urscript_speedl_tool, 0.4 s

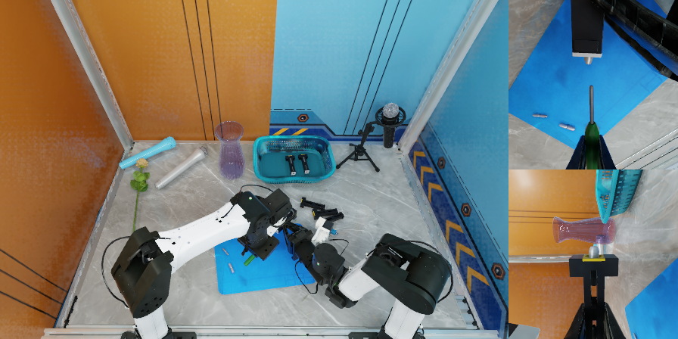R 98 787 434, -50 9 86, 8 99 -6, 16. L 17 785 356, 8 99 9, 74 0 -67, 11. Camera 900, 0 77 64, 100 -1 0

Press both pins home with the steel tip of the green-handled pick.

speedl(in_tool([0.000, 0.000, 0.000, 0.00, 0.00, 0.00]), a=5) # right
rq_move(255) # right
speedl(in_tool([0.018, 0.002, 0.002, 0.00, 0.00, 0.00]), a=5) # left
rq_move(255) # left
